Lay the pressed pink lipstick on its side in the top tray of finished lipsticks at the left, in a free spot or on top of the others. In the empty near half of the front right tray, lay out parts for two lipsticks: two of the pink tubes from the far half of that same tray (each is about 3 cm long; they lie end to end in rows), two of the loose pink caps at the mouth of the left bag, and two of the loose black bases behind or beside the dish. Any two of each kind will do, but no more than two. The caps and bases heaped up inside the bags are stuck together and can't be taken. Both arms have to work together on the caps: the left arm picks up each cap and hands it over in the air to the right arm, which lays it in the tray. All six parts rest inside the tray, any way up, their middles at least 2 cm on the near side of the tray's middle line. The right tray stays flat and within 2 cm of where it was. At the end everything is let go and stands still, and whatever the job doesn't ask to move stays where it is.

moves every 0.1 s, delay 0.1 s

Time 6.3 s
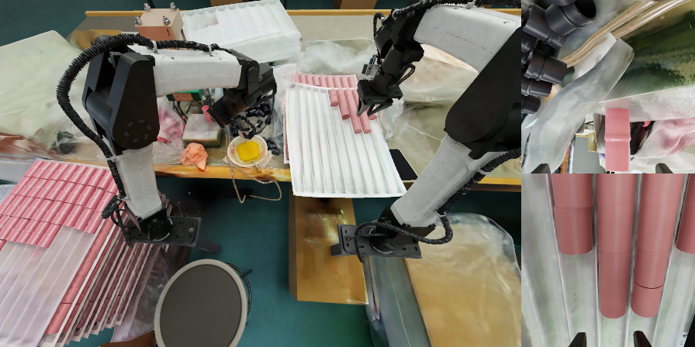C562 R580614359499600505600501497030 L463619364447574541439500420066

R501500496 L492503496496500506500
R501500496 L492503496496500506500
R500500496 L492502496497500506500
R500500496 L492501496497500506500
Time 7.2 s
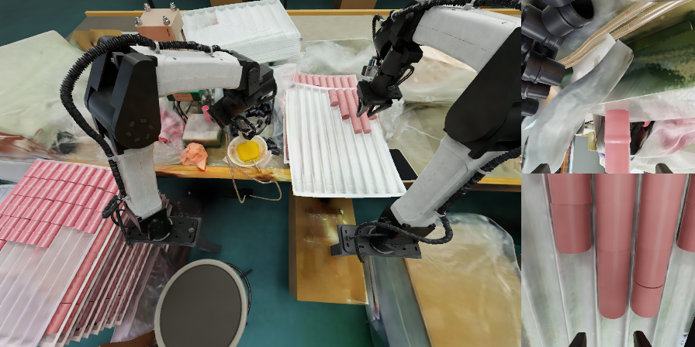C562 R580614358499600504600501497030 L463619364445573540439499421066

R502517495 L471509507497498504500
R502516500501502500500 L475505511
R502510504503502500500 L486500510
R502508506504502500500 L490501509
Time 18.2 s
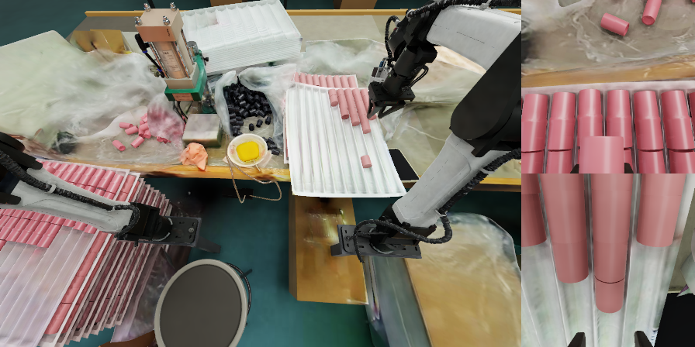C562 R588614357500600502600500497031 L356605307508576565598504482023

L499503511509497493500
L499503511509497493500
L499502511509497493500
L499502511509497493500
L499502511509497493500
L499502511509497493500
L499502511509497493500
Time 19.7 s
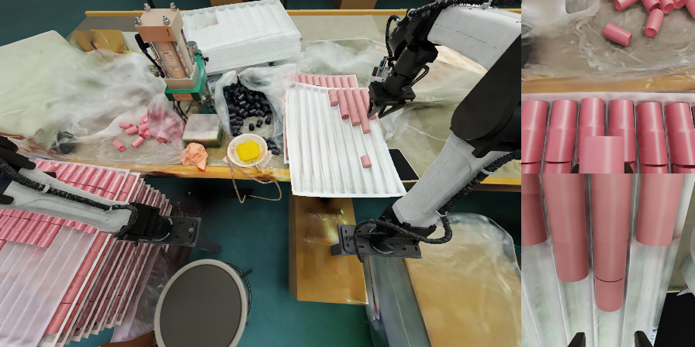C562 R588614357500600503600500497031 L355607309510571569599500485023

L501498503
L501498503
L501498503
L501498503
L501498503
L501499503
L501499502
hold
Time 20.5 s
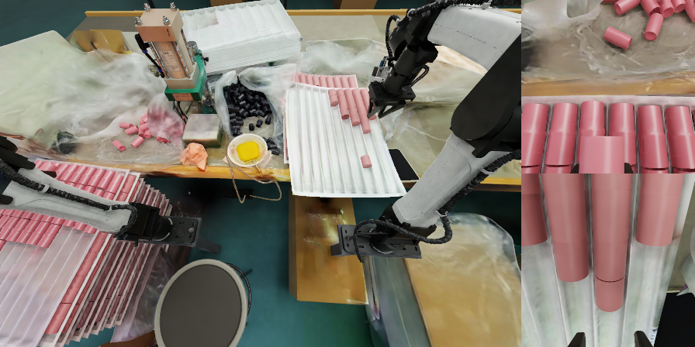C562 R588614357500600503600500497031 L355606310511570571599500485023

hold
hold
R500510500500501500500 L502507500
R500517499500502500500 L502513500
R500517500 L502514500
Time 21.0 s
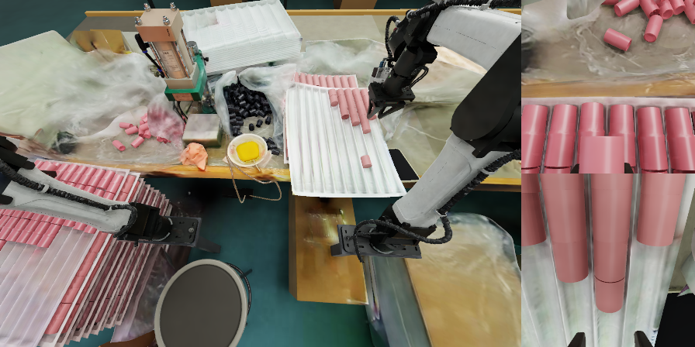C562 R588615357500600502600500497031 L355607310511570571599499485023

R500515503 L499514500
R500512506503502500500 L497512500
R500513505502502500500 L497512500
R500508505502502500500 L496509500
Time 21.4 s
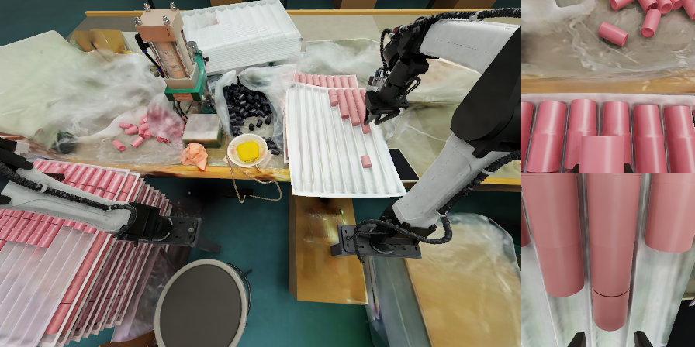C562 R588621355500600501600500497031 L356611310512569571599497485023

R501507505502502500500 L496508500
R501509505 L496507500
R500511503 L498508500
R500511503 L498509500
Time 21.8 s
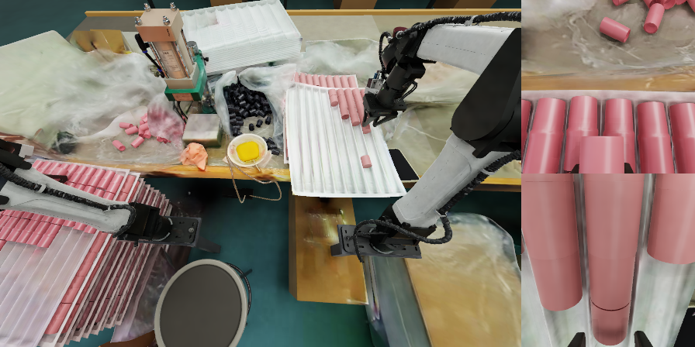C562 R588623356500600502600500497031 L356613310512569571599498485023

R500510503 L498508500
R501507504 L498506500
R500505504 L498503500
R500504503 L498502500
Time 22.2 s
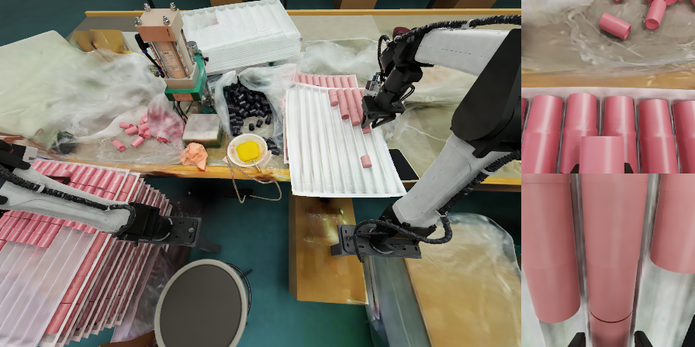C562 R588625356500600503600500497031 L356615310512569571599498485023

R500505502 L498502500
R500505502 L498502500
R500505501 L499502500
R500505501
R500504501
R500504501
R500504501
R500504501
R500504501
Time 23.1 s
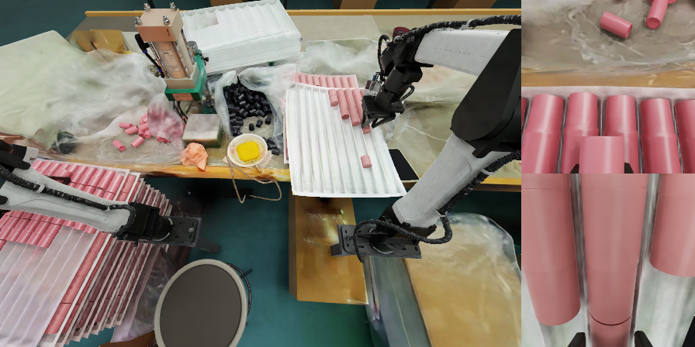C562 R588625357500600504600500497031 L356616310512570571599498485023

R500504501
R500504501
R500504501
R500504501
R500504500
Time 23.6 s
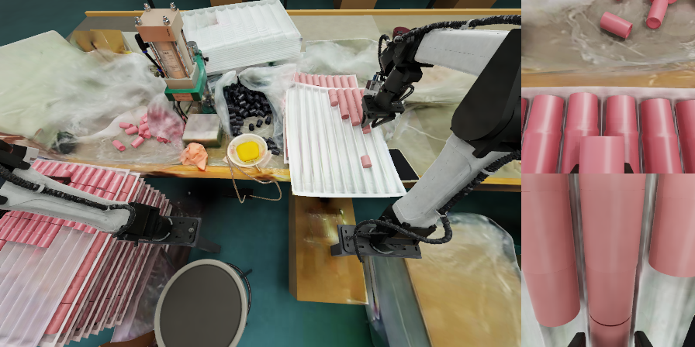C562 R588625357500600504600500496031 L356616310511569571599499485023

R500504500
R500504500
R500504500
R500504499
R500504499
R500503499
R500504499
R500504499
R500505499
R499507499
R499507499
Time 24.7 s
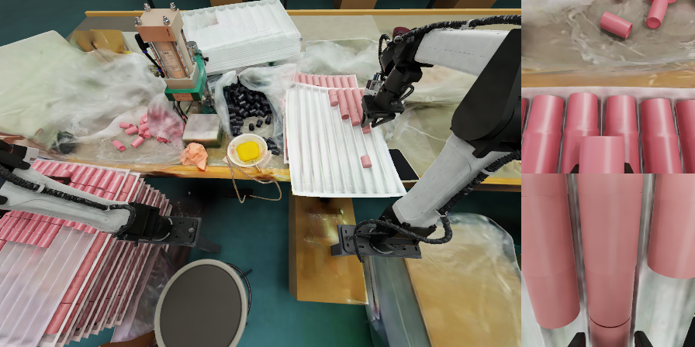C562 R588625357500600505600500495031 L356616310511569571599499485023

R499506498
R500504499
R500502499
R500502499
R500502499
R500502499
R500502499
hold
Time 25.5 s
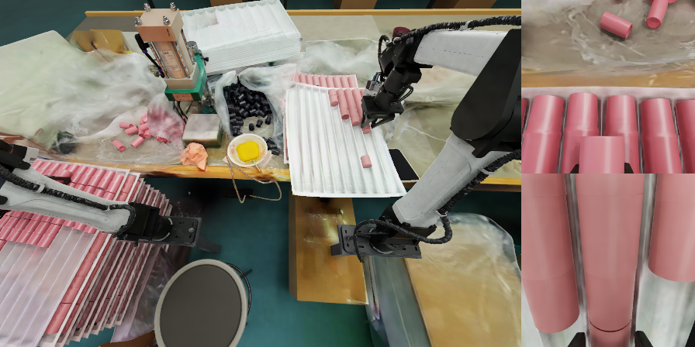C562 R588625357500600504600500495031 L356616310511569571599499485023

hold
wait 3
R500498499
hold
hold
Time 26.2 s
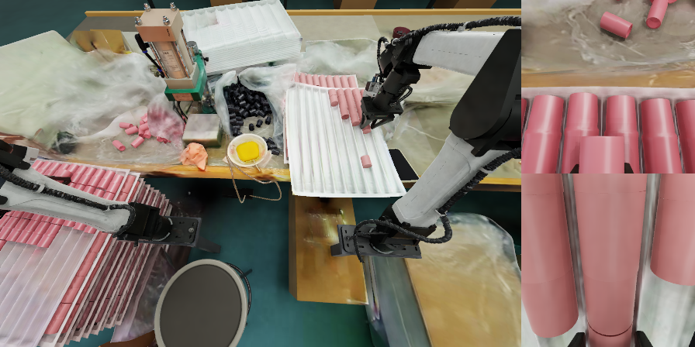C562 R588626357500600503600500495031 L356616310511569571599499485023

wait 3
R500498501
R500498501
R500499501
hold
hold
R500499501501500500494 L499500499500500500518
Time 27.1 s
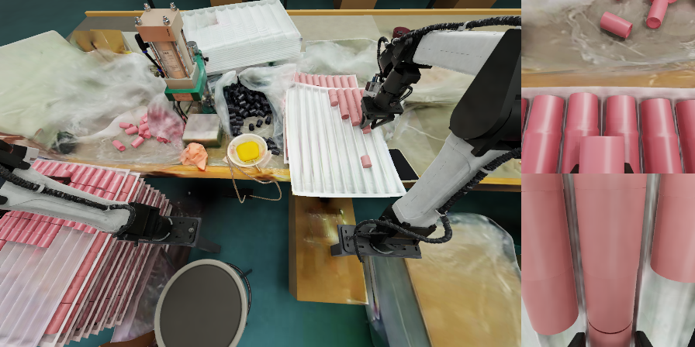C562 R588626357500600503600500495031 L356616310511569571599499485023

R500499501501500500494 L499500500500500500518
R500499501501500500489 L500500499500500500512
R500499501501500500489 L502499499
R500499501501500500489 L504499499
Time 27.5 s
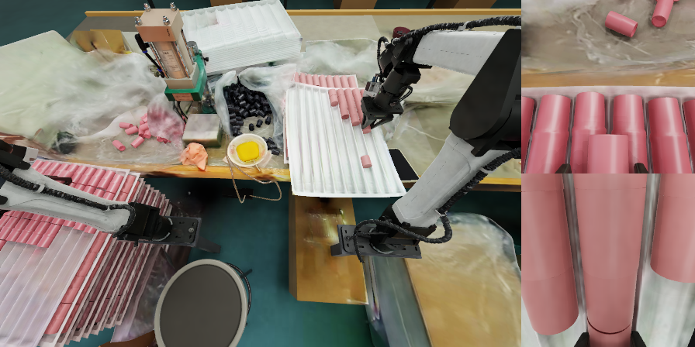C562 R588626357500600503600500495024 L354616310509570571599502485040

R500499501501500500494 L505499499
R500499501500500500494 L505499499
R500483499500500500494 L505484503
R500466497501500500504 L506469506
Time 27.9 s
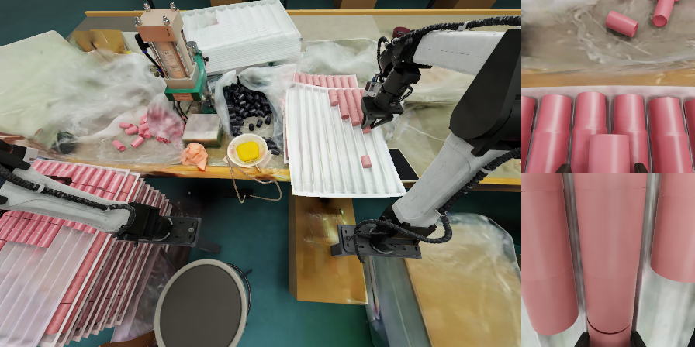C562 R588626357500600503600500495024 L354616310509570571599502485040

R500464482 L507471518497505498512
R500470466 L510477530495509499512
R499475453 L515486538493513498507
R499489449 L515494539491513498513
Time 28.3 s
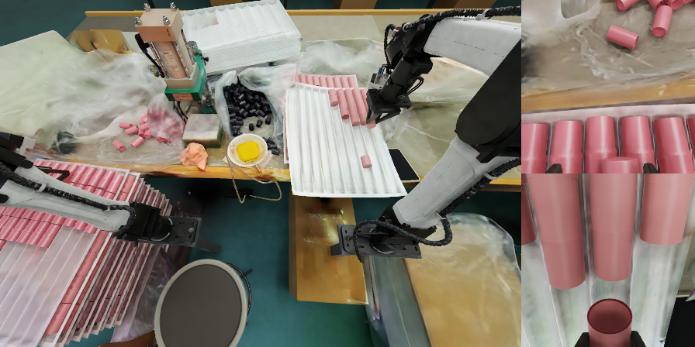C562 R588617354500600505600500495024 L354612316512571569597505478051

R500502452497499500500 L510499538490513499512
R501511458497499500500 L508504534491512498506
R502518472 L507510534490513498505
R502521485 L506512535489514499505
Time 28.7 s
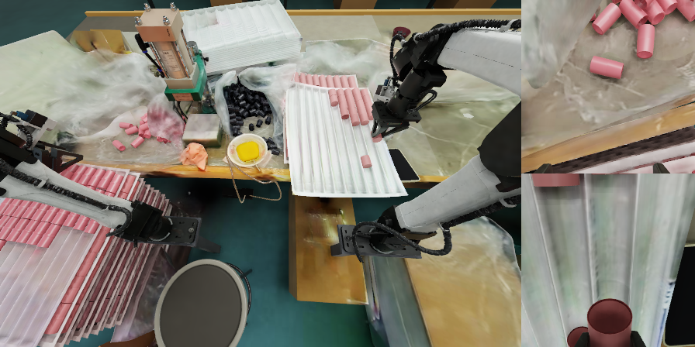C562 R587618337500600499600500494024 L359613331523577559591505458065

R503518496504499500500 L504509529490511500500
R503511501505499500500 L506511526489512500500
R503503504505499500500 L507516522488513500500
R502500503505498500514 L510524519490511500500
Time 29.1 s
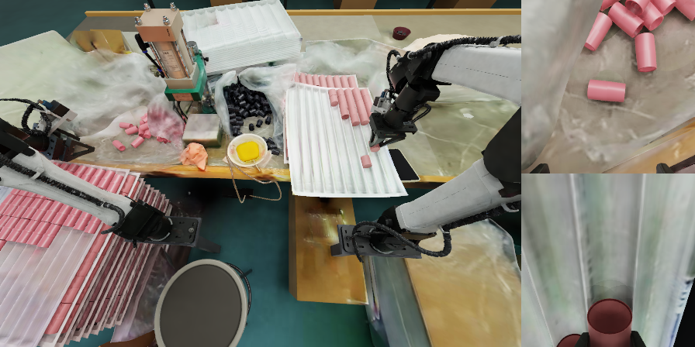C562 R587623336500600499600500494024 L360617342528583549583505445067

R501499501504498500507 L516531515491509498500
R501498500503498500500 L512523506494505498500
R501498499503498500500 L507516500495502498500
R501483499503498500500 L504509497496500498500
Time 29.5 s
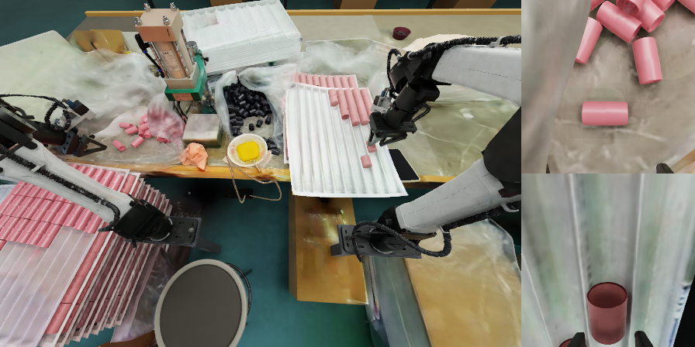C562 R587623337500600500600500494032 L363623346531585543578503438067

R501468499503498500500 L504506497497500497500
R501466499503498500500 L505506497497500497500
R490463502504494501500 L506506497497500496500
R478467501503490502500 L506505496497500496500
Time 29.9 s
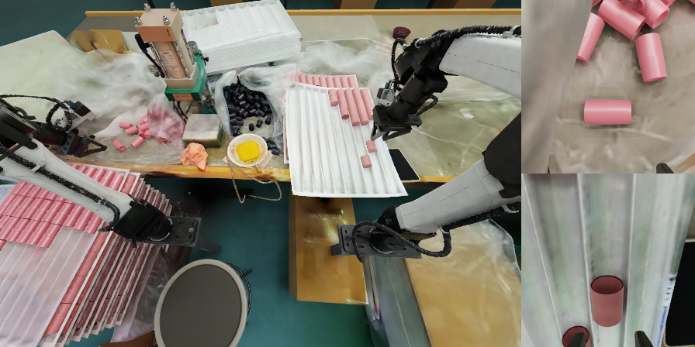C562 R588617339500600503600500494032 L362623347530585543578504438067

R476472501502489502500 L507505496496500496500
R467480505503486504500 L507505496496500496500
R463489506503484504500 L507505496496500496500
R460493508504483505500 L507505496496500496500
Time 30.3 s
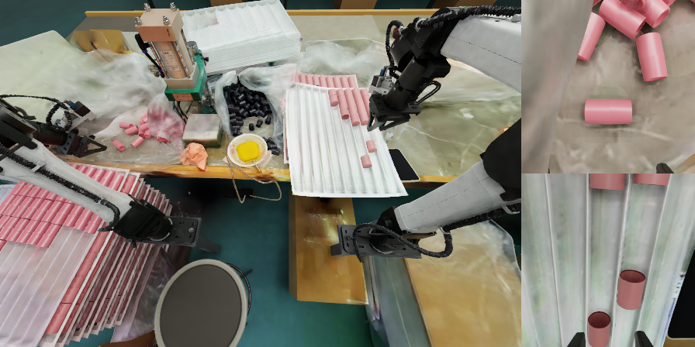C562 R579609342498600506600502506032 L362623347530586543578504438067

R457495512504482505504 L507505496497500496500
R457496516505482506500 L507505497497500496500
R458498519505482506500 L507504497497500496500
R456499521506482506500 L507503497497500496500
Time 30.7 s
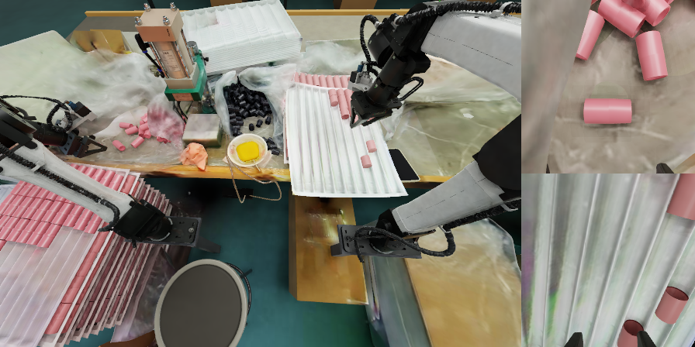C562 R567608344494599508598505521034 L362624346530586542578503438067

R455498523507481506500 L507503497497500496500
R455497523507482506500 L507503497497500496500
R455497524508481506505 L507502497498500496500
R454497524508481507505 L507502497498500497500
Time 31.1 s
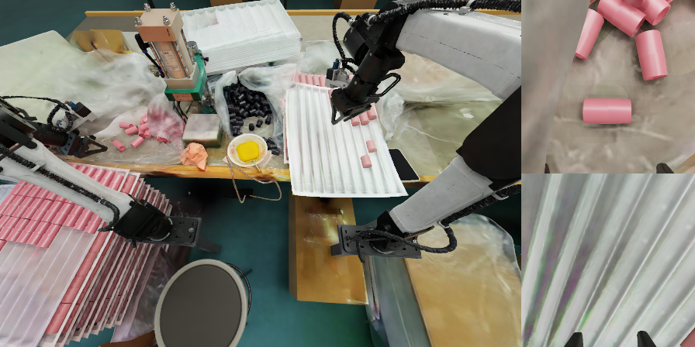C562 R552607349488599509591507540037 L362624346530586542578503438067

R455497523508481507500 L506501497498500497500
R453497523507481507500 L506501497498500497500
R452497523507480507500 L506501498498500497500
R454498523507481507500 L506501498498500497500
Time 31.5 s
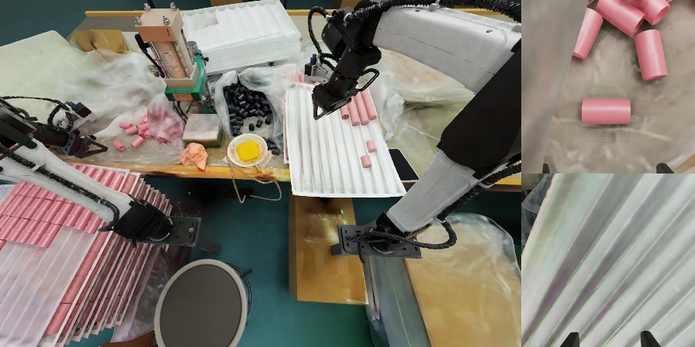C562 R538606355482598511583509555039 L362624346530586542578503438067

R453499522508480507505 L506501498498500497500
R452499521508479507505 L506501497498500497500
R457499519508480507500 L505501497498500497500
R455500520508478508500 L505501498498500497500
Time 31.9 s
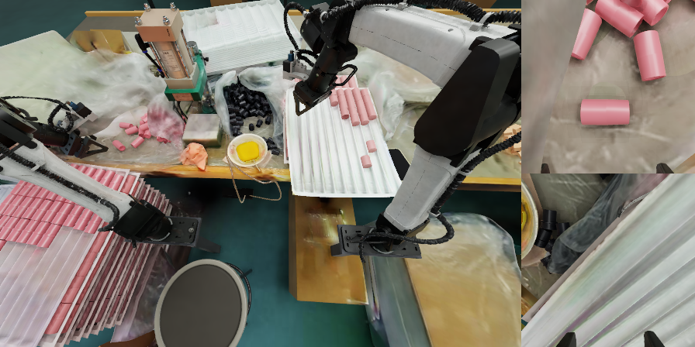C562 R525606360476596512571509570043 L363625346531586541578502438067

R454501520508476508500 L504501498
R462501518507481507500 L504500498
R460503516507479507500 L503499498
R458505516508476508500 L503499499
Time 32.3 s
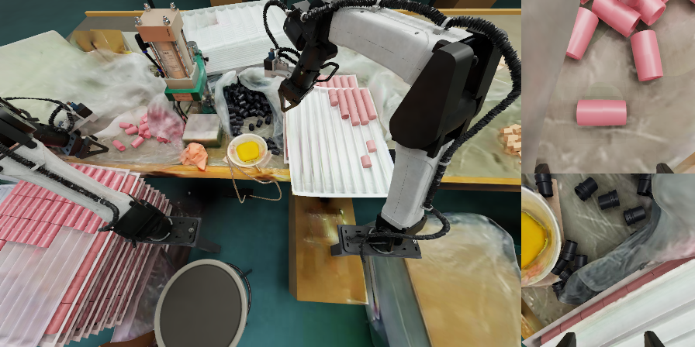C562 R515607364470595512559509580043 L363625346532586541578501438067

R455507518509473509500 L503499499
R455512516509471509500 L503499499
R461514513509470509500 L503499499
R465514512510469510500 L503499499
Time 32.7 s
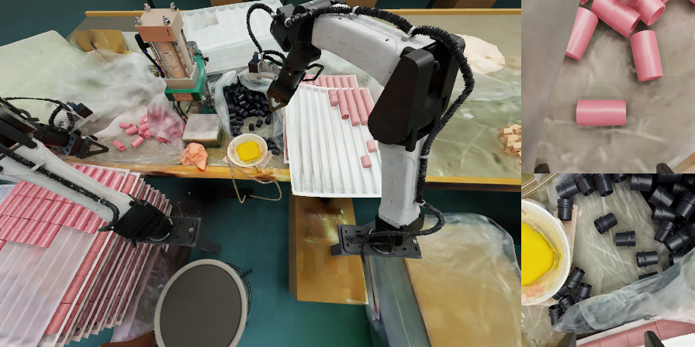C562 R505610367463593509539507592043 L363625346532586541578501438067

R469514511510469511500 L503499499
R470513511510469511500 L502499499
R470516511510472511500
R472518510509475510500
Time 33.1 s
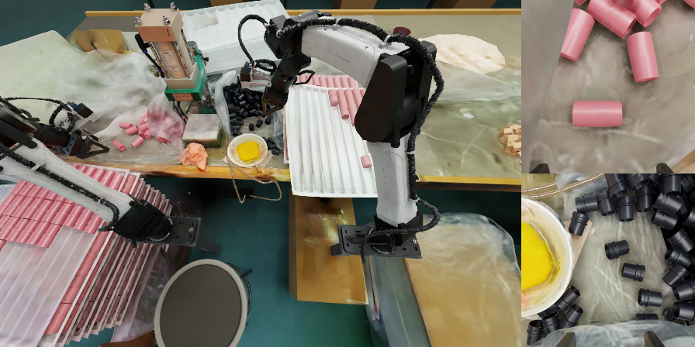C562 R498615369456590503514503599043 L364625346533586540578499438067

R474518508508479509500
R477516506506484508500 L499499501
R479513505506488507500 L498499501
R481510504505491507500 L498499501
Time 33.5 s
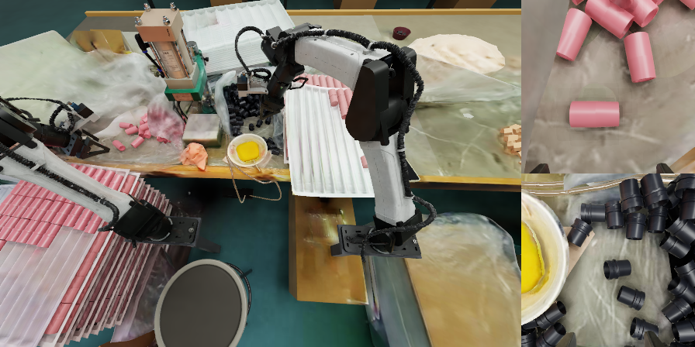C562 R493621370452588499497499600043 L364625345533586540578498438067

R482510503504493506500 L498498501
R485514500502494505500 L498498501
R487518499500495504500 L498498501
R488521498500495503500 L498498501
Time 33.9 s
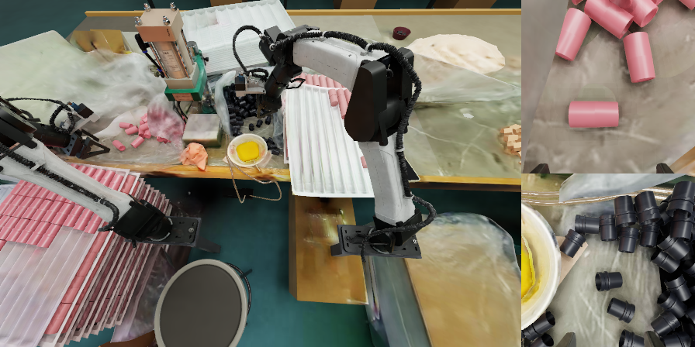C562 R491620371450587501494495600043 L364625345534586539578498438067

R488521497499495503500 L498498501
R489518497499495503500 L498498501
R490515497499495503500 L498498501
R491513497499496503500 L498498501
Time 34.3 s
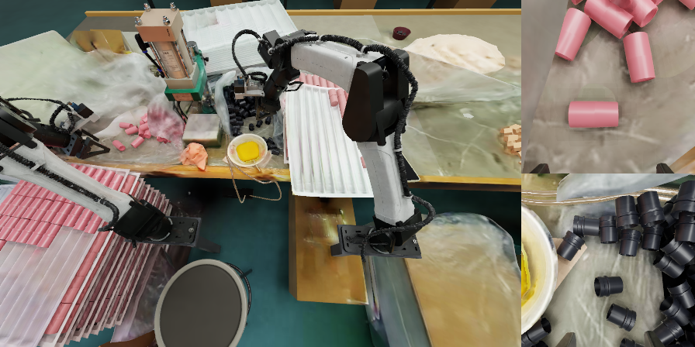C562 R490623371450587501493495600043 L364625345534586539578498438067

R491511497500496503500 L498498501
R491511497500496503500 L498498501
R491511497499496503500 L498499501
R492511496499496503500
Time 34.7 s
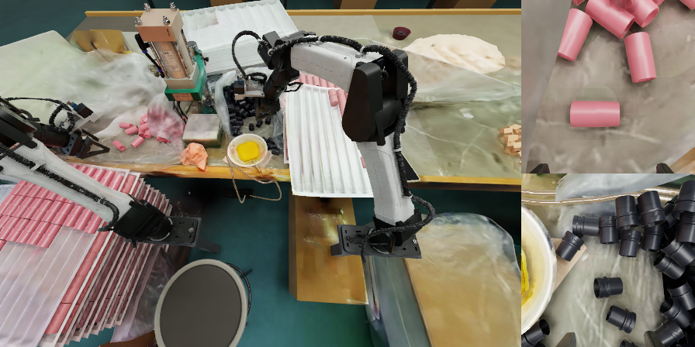C562 R490623371450586501493495600043 L364625346533586540578499438067

R492511496499496503500
R492511496499496503500
R487521497499495503500 L502508509
R482529498499494503500 L504515516
R483529498499495502500 L504516517
R486527498499496502505 L503520516
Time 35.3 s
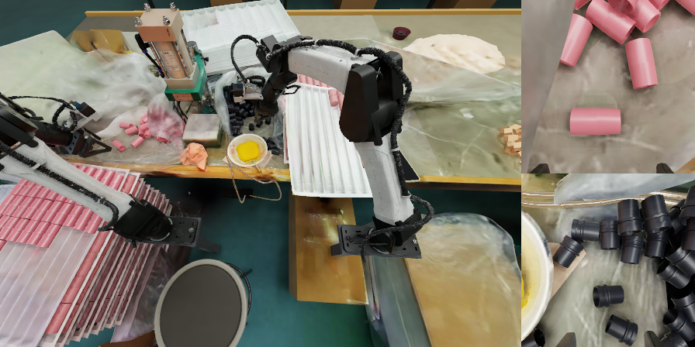C562 R488627371449586499491496599043 L365626348534586539578497437067

R488520500501497502505 L501520512
R489517501501497503500 L502521510
R491517500500497502500 L503519507
R492519499500497502500 L503518506
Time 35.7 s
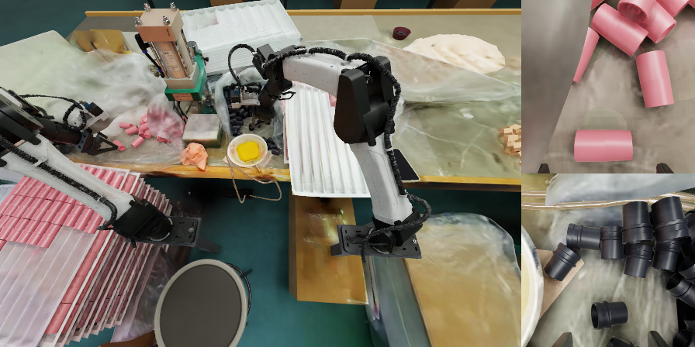C562 R485631371449586499489495599047 L366630351534586539578498437067

R493518498 L502516505
R493516498 L503516504
R492516498 L504517504
R492517498 L504517504
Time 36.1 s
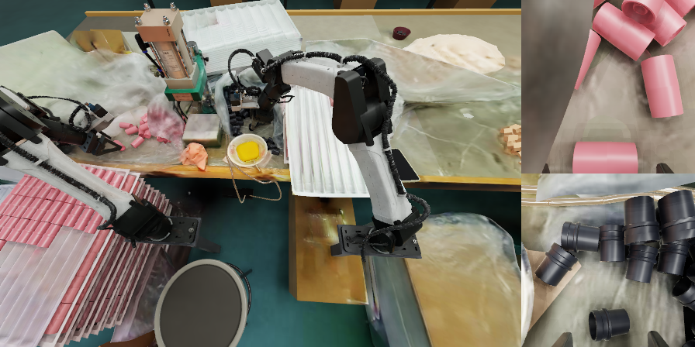C562 R485634371449586499489495599047 L367633353533586539578498438067

R493517497 L504516503
R494515496 L503513502
R495512496 L502511501
R495510497 L501509501
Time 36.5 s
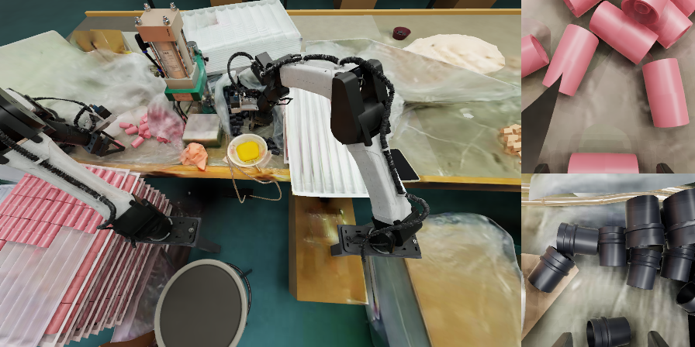C562 R484636371448586499489494599047 L368635354533586539578498438067

R496509497 L502509501
R496510497 L502509500
R496510497 L502509500
R496510497 L502509500
R496510497 L502509500
R496510497 L502509500
R496510497 L502509500
R496510497 L502508500
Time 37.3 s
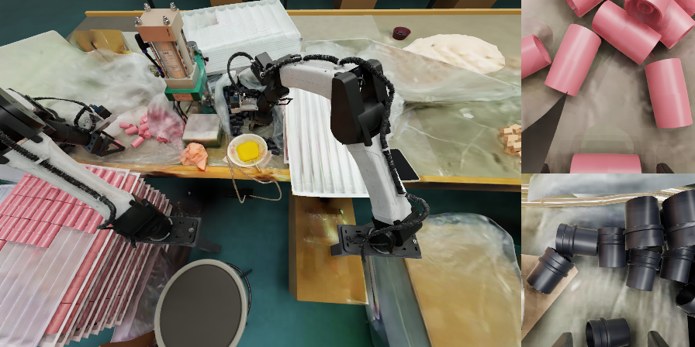C562 R484636372448586499489494599047 L367635354533586540578499438067

R497508496 L502507500
R498505497 L502506500
R498501499 L502505500
L502505500
